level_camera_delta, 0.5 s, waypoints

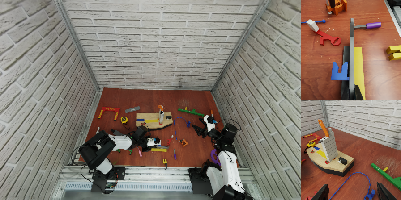R 316 705 370, -62 22 75, 77 -1 64, 70. L 47 883 271, 76 64 -5, -6 0 -100, 7. Camera 915, 1 79 62, 100 -2 0

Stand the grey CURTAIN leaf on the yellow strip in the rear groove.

R500500500500500500499 L482471495494505506493
